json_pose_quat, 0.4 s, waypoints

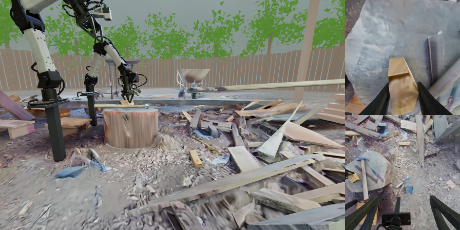R 278 -323 588, 48 -2 -88, -2 -100 2, 94. L 330 117 231, 5 -9 -99, 59 -80 11, 48. Camera 523 -1158 404, 12 97 -22, 99 -12 0
{"right": {"position": [0.278, -0.323, 0.588], "rotation": [0.011, 0.969, -0.007, 0.245], "gripper": 0.094}, "left": {"position": [0.330, 0.117, 0.231], "rotation": [0.052, 0.950, 0.309, 0.011], "gripper": 0.048}}

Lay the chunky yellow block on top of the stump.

{"right": {"position": [0.278, -0.323, 0.589]}, "left": {"position": [0.334, 0.116, 0.226], "rotation": [0.057, 0.949, 0.310, 0.016], "gripper": 0.005}}
